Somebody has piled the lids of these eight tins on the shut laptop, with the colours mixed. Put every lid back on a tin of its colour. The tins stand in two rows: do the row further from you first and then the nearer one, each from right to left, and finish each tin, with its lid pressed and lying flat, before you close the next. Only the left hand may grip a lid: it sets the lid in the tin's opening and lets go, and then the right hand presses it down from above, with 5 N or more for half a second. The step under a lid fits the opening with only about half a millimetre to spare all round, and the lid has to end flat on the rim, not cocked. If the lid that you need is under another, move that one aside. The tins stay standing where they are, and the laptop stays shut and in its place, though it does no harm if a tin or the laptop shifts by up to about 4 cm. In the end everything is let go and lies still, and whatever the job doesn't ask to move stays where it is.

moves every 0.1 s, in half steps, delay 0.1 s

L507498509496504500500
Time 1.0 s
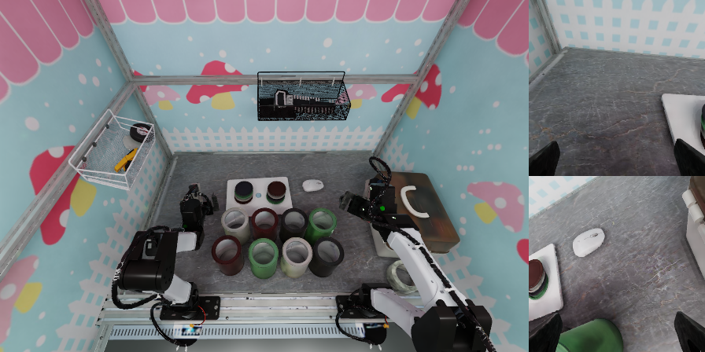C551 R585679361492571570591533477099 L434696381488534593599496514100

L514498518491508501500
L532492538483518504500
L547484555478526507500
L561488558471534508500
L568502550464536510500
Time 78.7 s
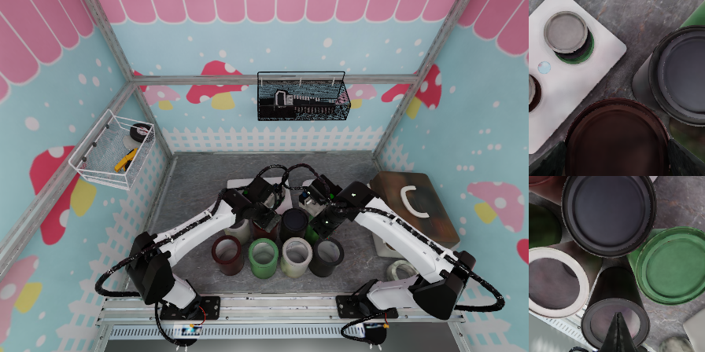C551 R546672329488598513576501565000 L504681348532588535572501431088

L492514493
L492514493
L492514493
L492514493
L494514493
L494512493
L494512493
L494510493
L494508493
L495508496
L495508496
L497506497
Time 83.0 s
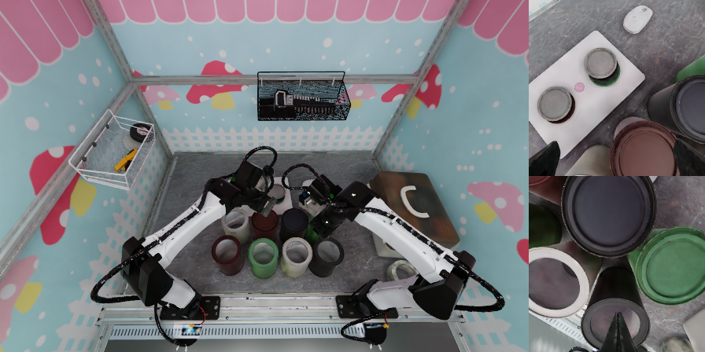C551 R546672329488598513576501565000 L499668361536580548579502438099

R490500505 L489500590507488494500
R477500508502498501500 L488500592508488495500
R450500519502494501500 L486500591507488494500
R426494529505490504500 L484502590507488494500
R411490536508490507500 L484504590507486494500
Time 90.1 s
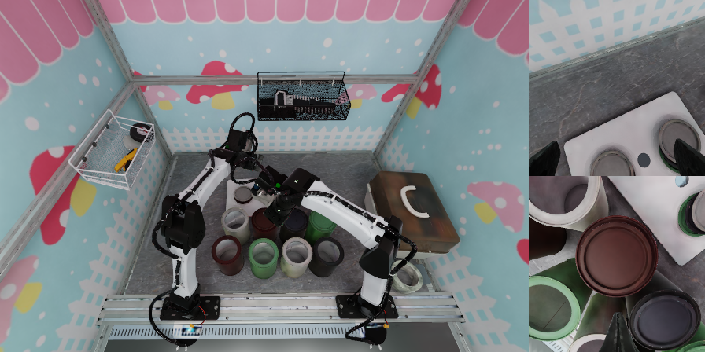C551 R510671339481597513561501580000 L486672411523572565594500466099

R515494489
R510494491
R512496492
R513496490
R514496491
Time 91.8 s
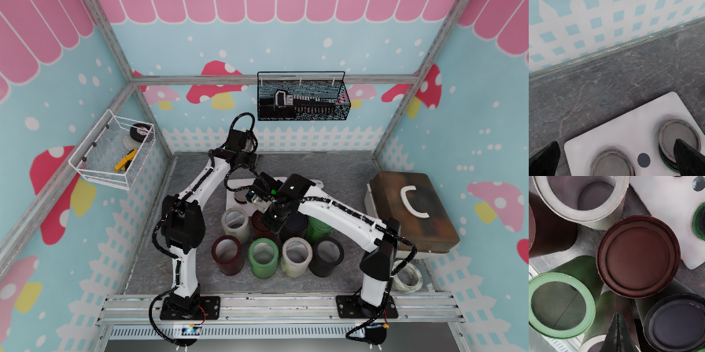C551 R504673335480597512555501583000 L486672411523572565594500466099

R444524502500496500500
R454524502499498497500
R461530502
R468528500498498495500
R477530499498500495500
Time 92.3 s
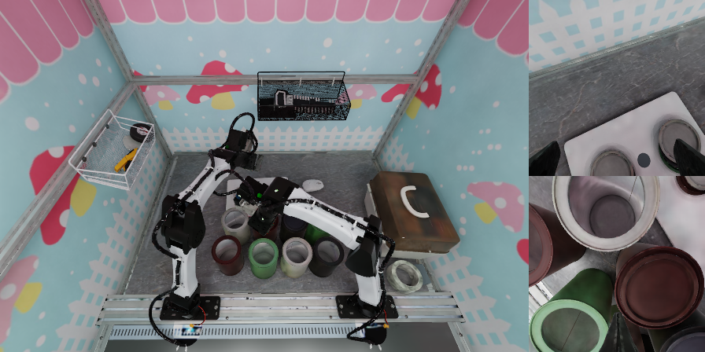C551 R496676335480597511552501586000 L486672411523572565594500466099

R480526501498500495500
R485528501496500494500
R484532502497500492500
R485528501496500494500
R487526499496500494500
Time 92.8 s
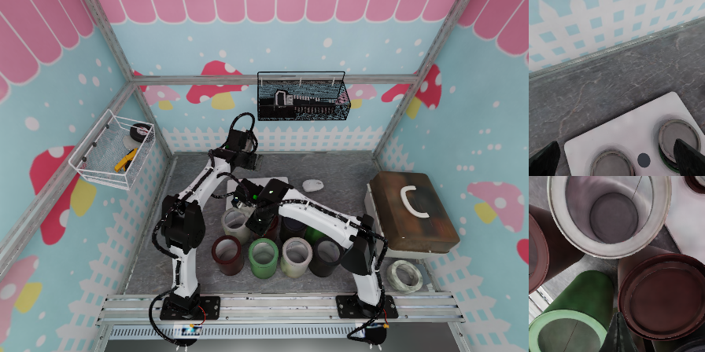C551 R495680335482598510551501586000 L486672411523572565594500466099

R488524498496500494500
R490522498498500495500
R490522498498500495500
R490518498
R490518498
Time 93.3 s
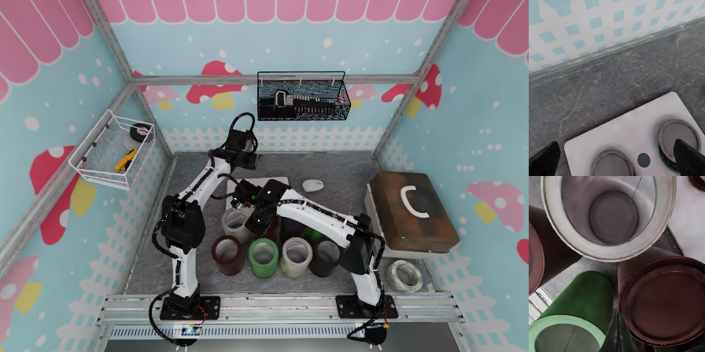C551 R494681335483598509551501586000 L486672411523572565594500466099

R490518498
R490518498
R493516497
R496508499
hold
R500496500
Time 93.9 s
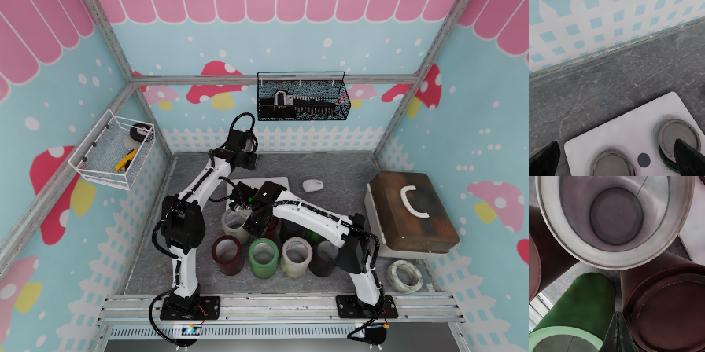C551 R493684334485599508551501586000 L486672411523572565594500466099

hold
hold
R504502501
R504504506
R505502508
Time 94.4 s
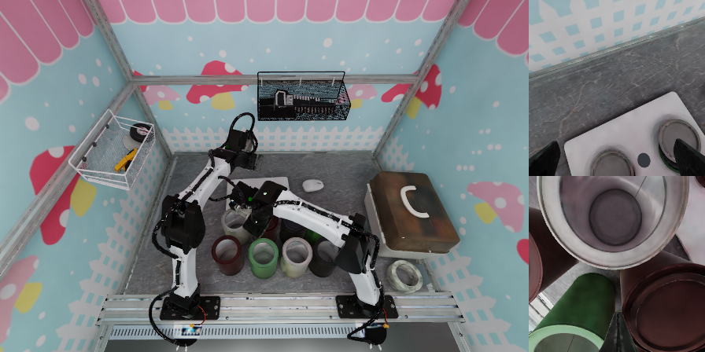C551 R493683335485598509551501586000 L486672411523572565594500466099

R508502512
R509502514
R509502514
R508502512
R506504511
R505502508
R506502507
R506502507
R506502507
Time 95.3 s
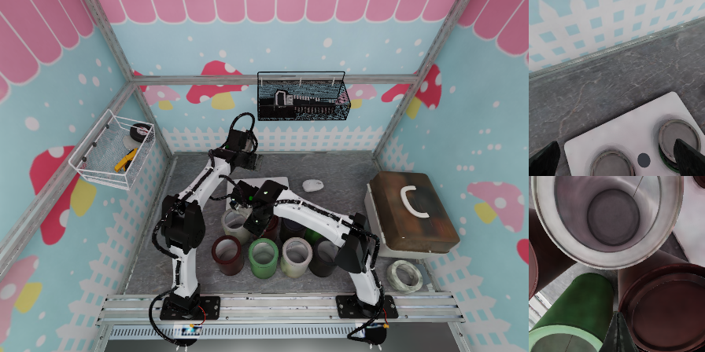C551 R493683335485598509551500586000 L486672411523572565594500466099

R504504506
R503502503
hold
hold
hold
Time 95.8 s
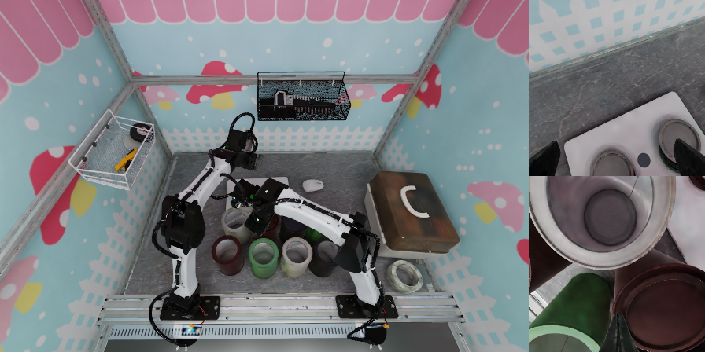C551 R494683337485598509551500586000 L486672411523572565594500466099

R501498498
R501492498
R500482500
R500472500
R503474508500504500500
R511484515500506500500
R525498529498512499500
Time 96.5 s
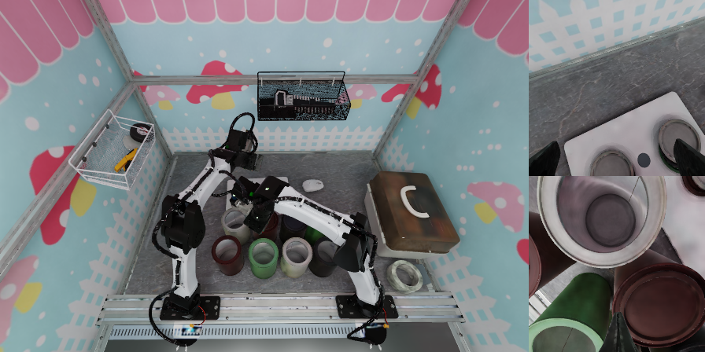C551 R494680337484598509551500586000 L486672411523572565594500466099

R533502543500516500500
R531506542500516500500
R527508534500514500500
R514506520500510500500
R506506511500506500500
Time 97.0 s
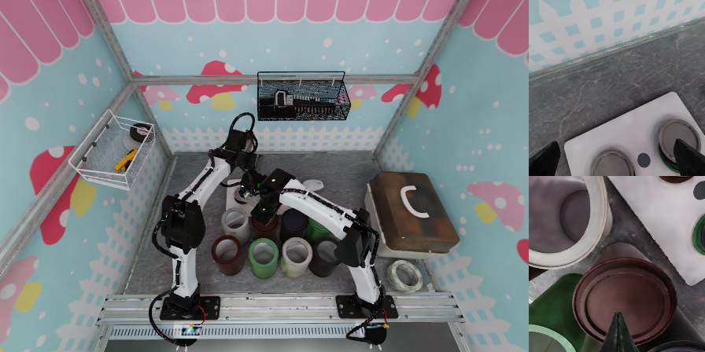C551 R500681345487599510559500581000 L486672411523572565594500466099

R499508504
R497514501
R507534494494504493500
R516550487489504485500
R525564480483504478500
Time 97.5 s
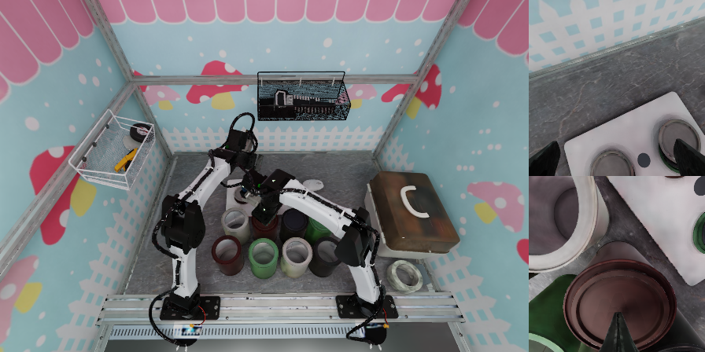C551 R501683345488599509559500581000 L486672411523572565594500466099

R536584473477504472500
R534582474477504472500
R533580476479504472500
R533580476479504472500
R533580476479504472500
R533580476479504472500
R533580476479504472500
R521558485486504482500
R511534494493504491500
R503506499497504497500
R496480505503504503500
R497466503504504506500
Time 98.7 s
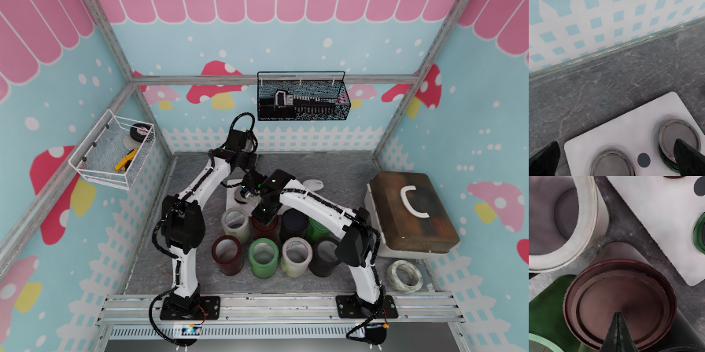C551 R501683345487599509559500581000 L486672411523572565594500466099

R497454503507504509500
R497450501508504512500
R500446500508504512500
R500448500508504512500
R500450500508502512500
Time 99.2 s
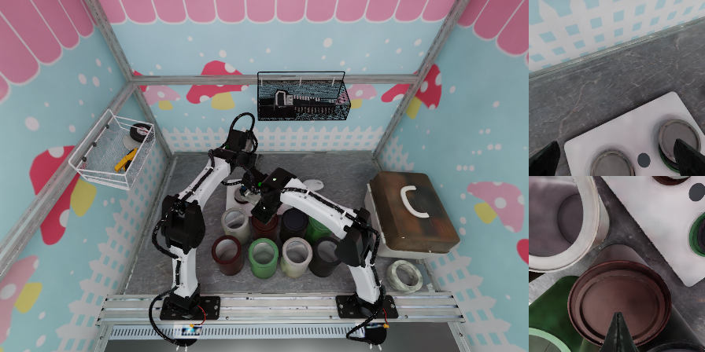C551 R500681346486598511559500581000 L486672411523572565594500466099

R503454499506504511500
R501456498506504511500
R501458498507504509500
R501460498507504509500
R503464499505502508500
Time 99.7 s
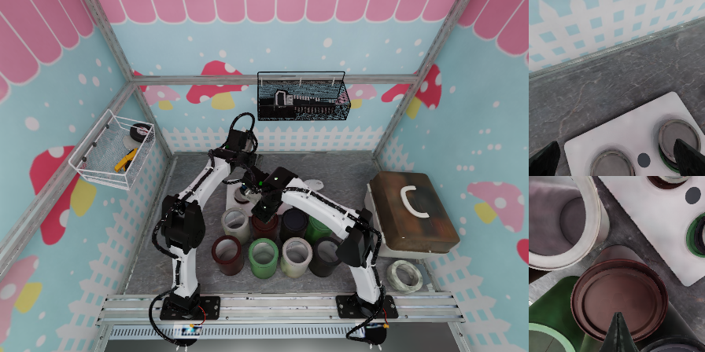C551 R500679346484598512560500580000 L486672411523572565594500466099

R500474500504502506500
R497490501
hold
R501510498
R501510498
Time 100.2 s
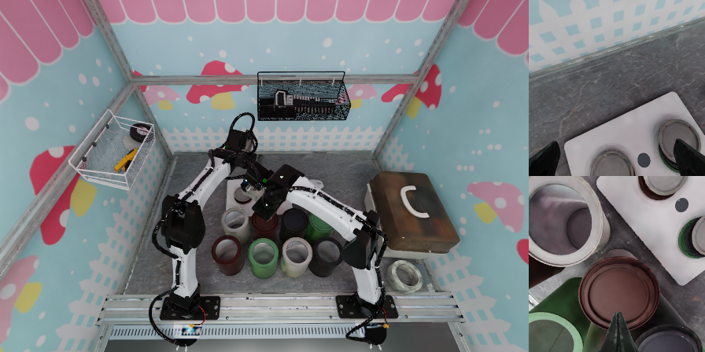C551 R500674346480597515561500579000 L486672411523572565594500466099

R501510498
R500510500
R500508500
R500508500
R500508500
R500508500
R500508500
R508504495
R518502488
R536494473
R545476468501498503500
R541458471504500506500
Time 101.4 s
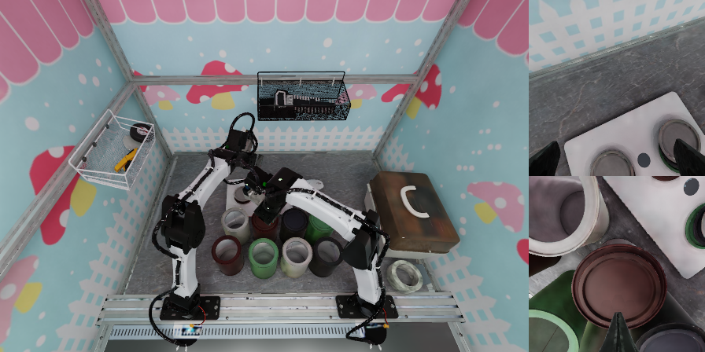C551 R504678343485598511561500579000 L486672411523572565594500466099

R533452476507498509500
R528466479504498506500
R527480480
R521482485
R521482485
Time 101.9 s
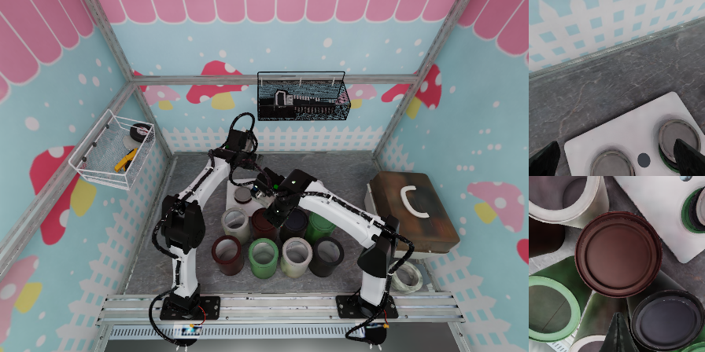C551 R509673339484598512561500579000 L486672411523572565594500466099

R518480486
R518478486
R518480486
R520480486
R515482489
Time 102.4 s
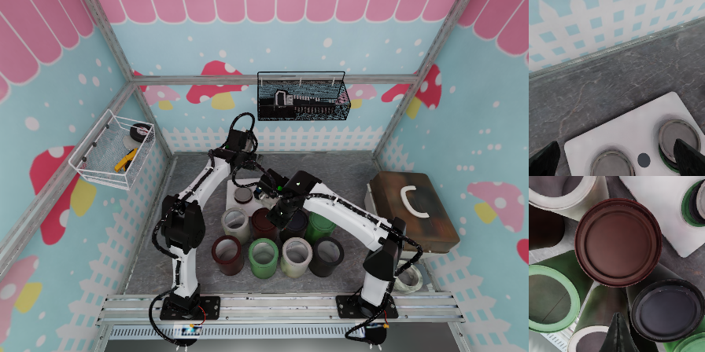C551 R512672337484598512561500579000 L486672411523572565594500466099

R509482493
R508486495
R508488495
R508488495
R507486494
R506486496
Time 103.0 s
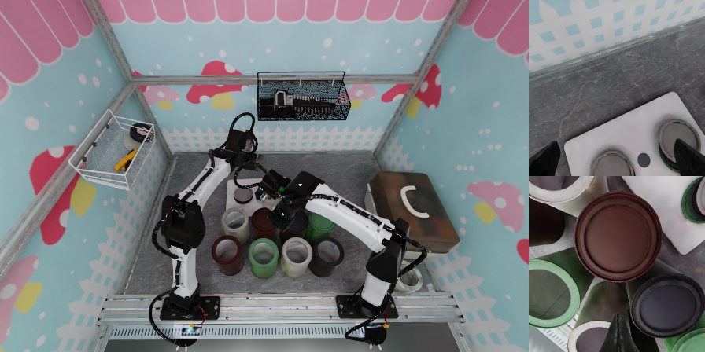C551 R513672336483598512561500579000 L486672411523572565594500466099

R503490497
hold
hold
R499504502
R499504502
R499504502
R499504502
R499504502
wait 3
R499492497501500503500 L513496501503504499500
R499480497504500506500 L526492499508508497500
R501454492508500512500 L549492491510518495500
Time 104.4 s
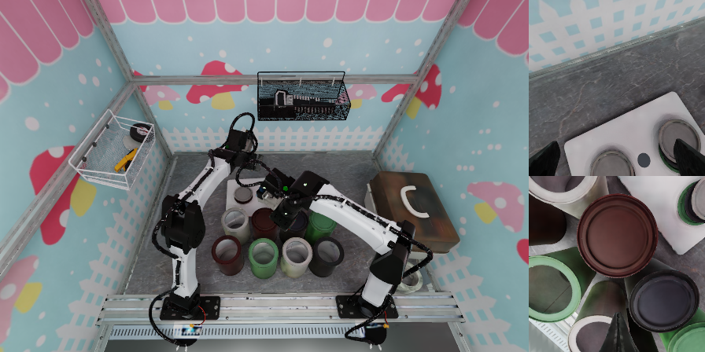C551 R514669336482597514560500580000 L486672411524572566594500466099

R501430486514498518500 L564492484512524496500
R504414474517496524500 L581494478513532494500
R507404466518494526500 L587492476516534493500
R504426463514492520500 L579506479516534493500
R499454463508492512500 L569516484516532493500
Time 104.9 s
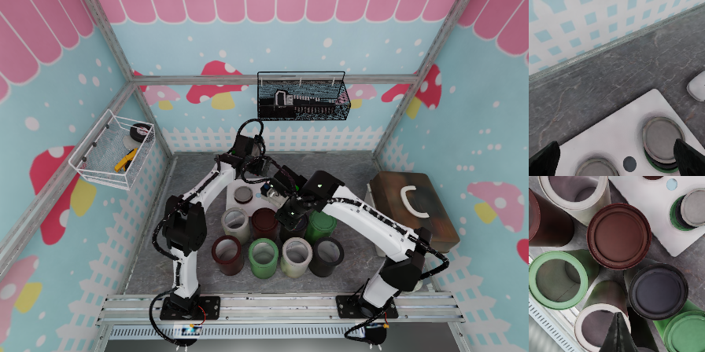C551 R516662334475595518560500580000 L495674408532570564589501455099

R496476477504496506500 L561530487515530495500
R495486485 L558538488513528494500
R497488492 L556542488513528494500
R497488492 L556548488511526494500
R496488494502500505500 L554558487508524495500
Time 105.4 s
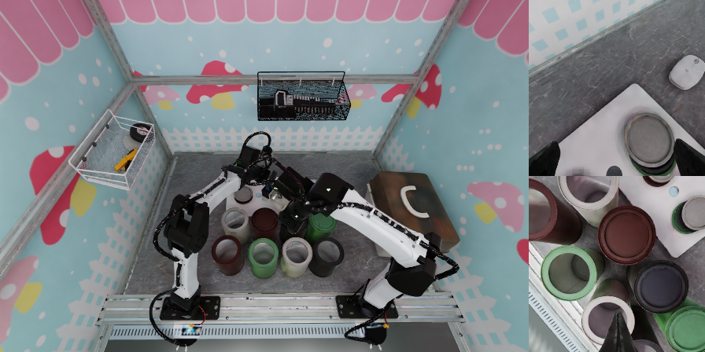C551 R516657330471594520557500582000 L504684403543567560581501441099

R496488494502498505500 L553562486506520496500
R496488494 L544554491505516498500
R498488495 L538560491500512500500
R497490497 L531562491497510501500
R497494501 L528564489495508502500
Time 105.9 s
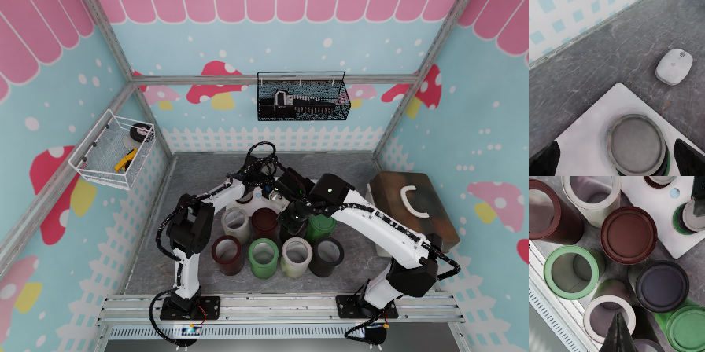C551 R516656329470593520556500583000 L510690400549564559576502435099

R497498503 L526564489495508502500
R497500503 L522560487492508503500
R497500503 L518556488492506503500
L513552488492506503500
L512554485492504505500
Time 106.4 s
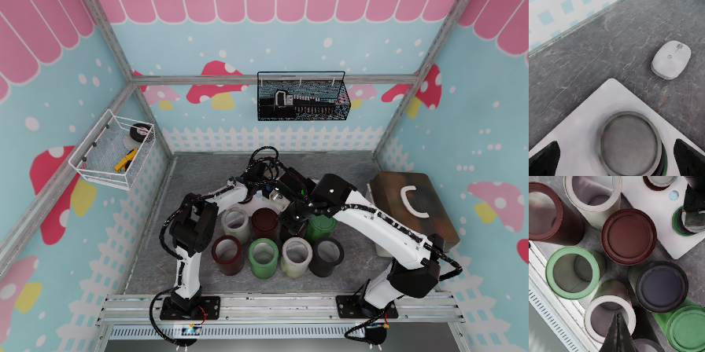C551 R516656329469593521556500583000 L512695399550565557574502433099

L512556485490504505500
L512554485490504505500
L511552489490504505500
L507550492492504505500
L507546492492504503500
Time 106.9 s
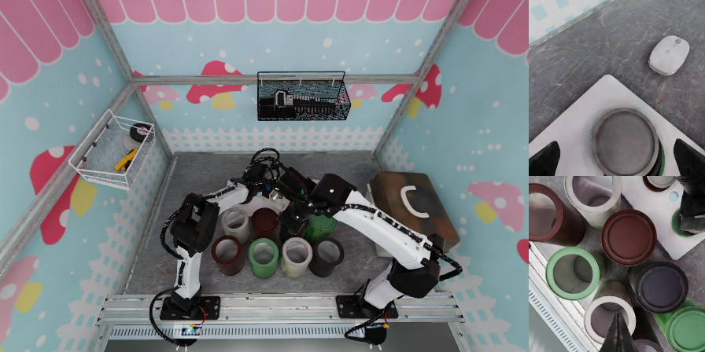C551 R515656329469593521556500583000 L513697397550566556574501432099

L507544492492504503500
L507544492492502503500
L507544492492502503500
L507538492492502503500
L507522494
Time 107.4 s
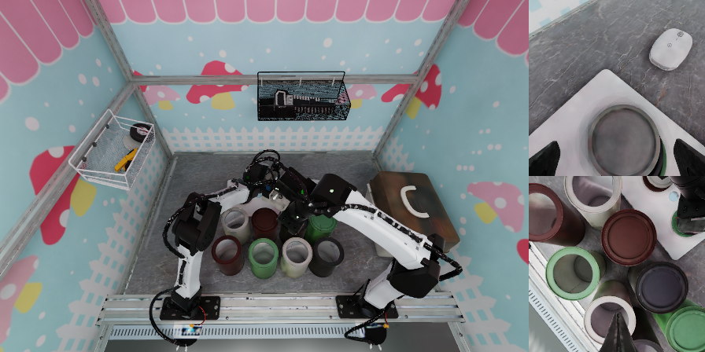C551 R515656329469593521556500583000 L513701397549568554573501432099

L503504499
L502496501
L502494501
L502494501
L502494501
L500494500
L499494502
L499496502
L499496502
L499496502
L505500504
L510506506
L514516508
L515522510499500502500
L513526510
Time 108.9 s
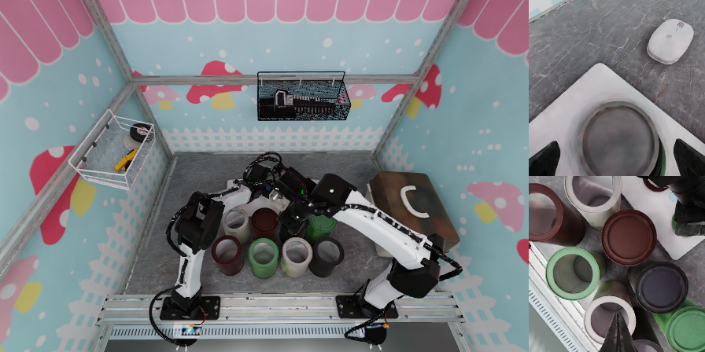C551 R515656329469593521556500583000 L515704396549570552573500431099

L511518511
L506512511502498501500
L508512512502498501500
L508512514
L506512511
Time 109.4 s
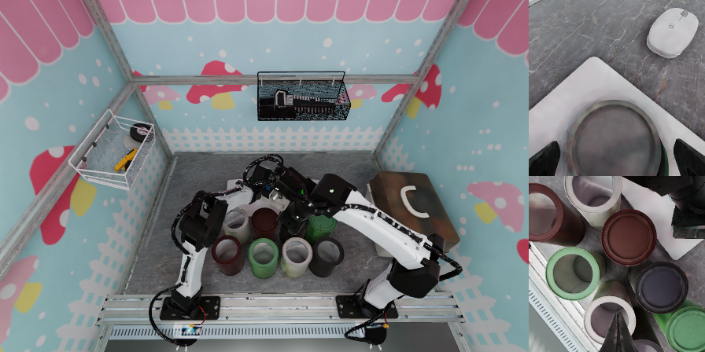C551 R515656329469593521556500583000 L516708396549572550572499431099

L505512510501498503500
L505506510
L505504510
L501504509
L502504507
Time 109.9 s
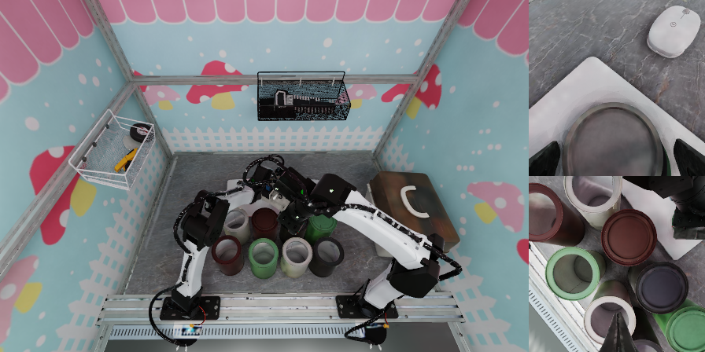C551 R515656329469593521556500583000 L517709397549572550572499431099

L500504506
L499504504
hold
hold
hold
